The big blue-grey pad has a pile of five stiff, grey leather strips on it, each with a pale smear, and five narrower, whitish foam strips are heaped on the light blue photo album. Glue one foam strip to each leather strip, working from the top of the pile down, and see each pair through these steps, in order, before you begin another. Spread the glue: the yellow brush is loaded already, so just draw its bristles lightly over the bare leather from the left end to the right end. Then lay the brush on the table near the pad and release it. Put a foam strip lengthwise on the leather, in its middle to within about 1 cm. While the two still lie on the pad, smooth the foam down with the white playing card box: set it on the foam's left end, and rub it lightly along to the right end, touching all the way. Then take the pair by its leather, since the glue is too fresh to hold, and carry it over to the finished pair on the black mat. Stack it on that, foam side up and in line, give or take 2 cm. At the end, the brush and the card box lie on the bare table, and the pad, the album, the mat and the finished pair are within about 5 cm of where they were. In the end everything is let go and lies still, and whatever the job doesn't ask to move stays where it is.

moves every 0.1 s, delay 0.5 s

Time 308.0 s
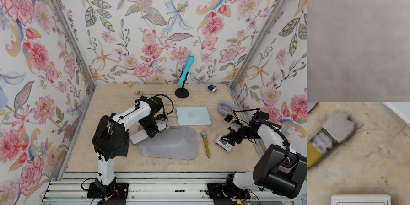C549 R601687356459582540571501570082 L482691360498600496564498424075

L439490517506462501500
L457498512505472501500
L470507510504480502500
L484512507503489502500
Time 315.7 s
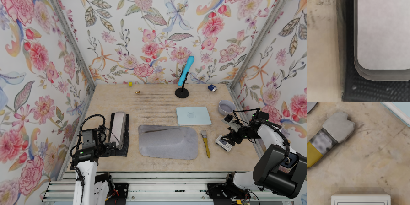C549 R601687356459582540571501570082 L433686334498586551600500503090

done
